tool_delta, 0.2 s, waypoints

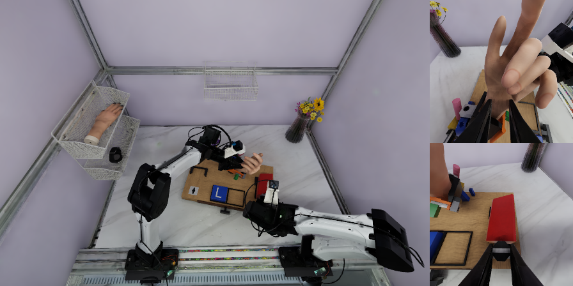R 230 766 331, 15 59 80, 98 0 -19, 24. L 119 693 452, 89 45 -8, -7 -2 -100, 28. Camera 883, 1 77 63, 100 -1 0

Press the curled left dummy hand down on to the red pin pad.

R500500500500500500495 L502501528503484501501
